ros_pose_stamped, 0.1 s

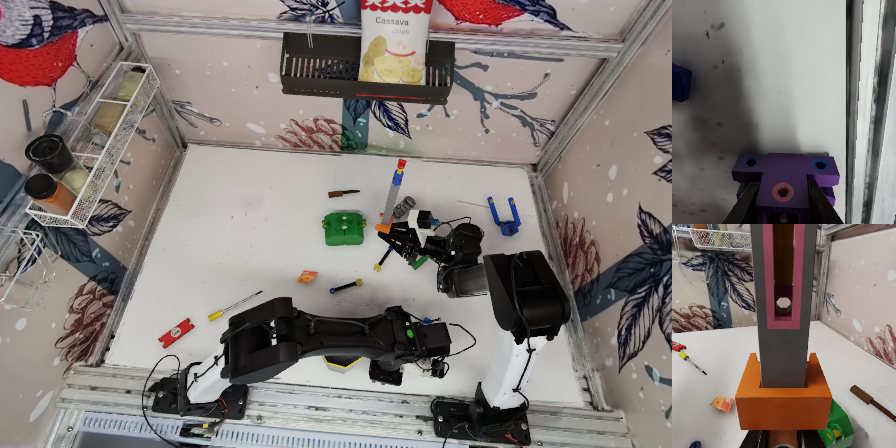R 379 -77 157, 27 96 1, 96 -27 0, 16. L 98 -92 36, 1 -1 -100, -99 14 -1, 29. Camera -92 14 935, 53 3 -85, 8 -100 1
right_pose: {position: {x: 0.3791, y: -0.0766, z: 0.1570}, orientation: {x: -0.558, y: -0.426, z: -0.568, w: 0.429}}
right_gripper: {position: 0.0159}
left_pose: {position: {x: 0.0979, y: -0.0921, z: 0.0364}, orientation: {x: -0.657, y: 0.754, z: -0.005, w: 0.001}}
left_gripper: {position: 0.0286}

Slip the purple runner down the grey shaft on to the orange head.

right_pose: {position: {x: 0.3793, y: -0.0765, z: 0.1568}, orientation: {x: -0.559, y: -0.425, z: -0.567, w: 0.430}}
right_gripper: {position: 0.0000}
left_pose: {position: {x: 0.0975, y: -0.0910, z: 0.0491}, orientation: {x: -0.656, y: 0.754, z: -0.002, w: 0.000}}
left_gripper: {position: 0.0000}
